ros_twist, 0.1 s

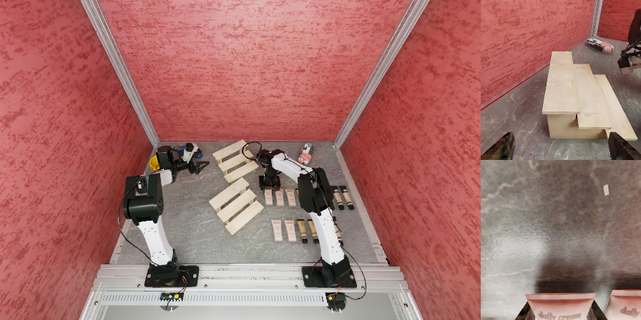R 379 -101 17, -13 1 -99, 0 -100 -1, 42. L 492 227 152, 54 -81 -21, -83 -56 0, 81. Camera -120 50 894, 63 -1 -78, 0 -100 1

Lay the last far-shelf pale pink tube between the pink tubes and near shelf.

right_twist: {linear: {x: 0.004, y: 0.001, z: 0.005}, angular: {x: 0.00, y: 0.00, z: -0.04}}
right_gripper: {position: 0.032}
left_twist: {linear: {x: 0.000, y: 0.000, z: 0.000}, angular: {x: 0.00, y: 0.00, z: 0.00}}
left_gripper: {position: 0.082}
